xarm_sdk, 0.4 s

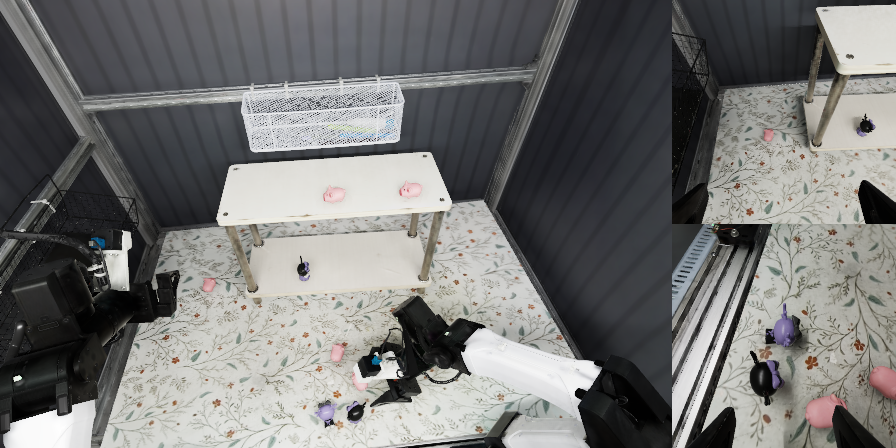R 142 -60 102, -13 74 -66, 98 20 3, 63. L 269 316 375, 87 -8 -48, -9 -100 1, 94. Camera -120 10 874, 69 -4 -72, -10 -99 -4
right.set_servo_cartesian([141.6, -59.9, 102.0, 177.2, -49.0, 103.7])
right.set_gripper_position(575)
left.set_servo_cartesian([268.6, 316.3, 374.8, 179.3, -61.4, -4.3])
left.set_gripper_position(850)

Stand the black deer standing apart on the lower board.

right.set_servo_cartesian([122.7, -63.9, 82.8, 180.6, -49.2, 103.3])
right.set_gripper_position(568)
left.set_servo_cartesian([268.6, 316.2, 374.7, 179.3, -61.4, -4.4])
